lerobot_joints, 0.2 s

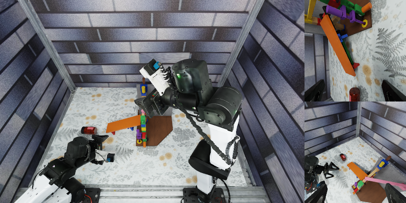R joints 52 108 179 -97 0 -4, 219 -36 510, 55 71 -44, 80 -60 4, 93. L joints -30 31 26 -32 2 75, 202 180 143, 67 -43 -61, -64 7 -76, 90. Camera -122 -53 875, 64 0 -77, 0 -100 0
{"right_j1.pos": 51.7, "right_j2.pos": 108.3, "right_j3.pos": 179.5, "right_j4.pos": -96.6, "right_j5.pos": 0.1, "right_j6.pos": -3.5, "right_grip.pos": 99, "left_j1.pos": -30.3, "left_j2.pos": 31.0, "left_j3.pos": 26.4, "left_j4.pos": -32.3, "left_j5.pos": 2.0, "left_j6.pos": 74.8, "left_grip.pos": 96}

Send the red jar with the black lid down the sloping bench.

{"right_j1.pos": 51.7, "right_j2.pos": 104.4, "right_j3.pos": 175.4, "right_j4.pos": -95.5, "right_j5.pos": 0.1, "right_j6.pos": -3.2, "right_grip.pos": 99, "left_j1.pos": -30.3, "left_j2.pos": 31.0, "left_j3.pos": 26.4, "left_j4.pos": -32.3, "left_j5.pos": 2.0, "left_j6.pos": 74.8, "left_grip.pos": 97}
